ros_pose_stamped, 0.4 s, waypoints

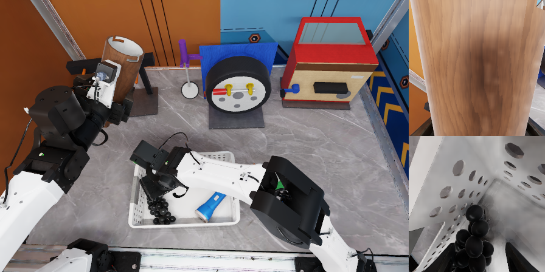R 210 183 33, 4 43 -90, 59 -74 -33, 61. L 384 244 306, 97 -13 -21, -21 -87 -44, 83. Camera -5 -11 720, 50 7 -86, 3 -100 -6
right_pose: {position: {x: 0.2101, y: 0.1825, z: 0.0328}, orientation: {x: -0.929, y: -0.297, z: -0.086, w: 0.203}}
right_gripper: {position: 0.0615}
left_pose: {position: {x: 0.3837, y: 0.2444, z: 0.3057}, orientation: {x: -0.742, y: 0.230, z: -0.621, w: 0.106}}
left_gripper: {position: 0.0834}

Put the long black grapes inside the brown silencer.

right_pose: {position: {x: 0.2091, y: 0.1907, z: 0.0278}, orientation: {x: -0.928, y: -0.295, z: -0.090, w: 0.208}}
left_pose: {position: {x: 0.3837, y: 0.2445, z: 0.3057}, orientation: {x: -0.742, y: 0.230, z: -0.621, w: 0.106}}
left_gripper: {position: 0.0426}
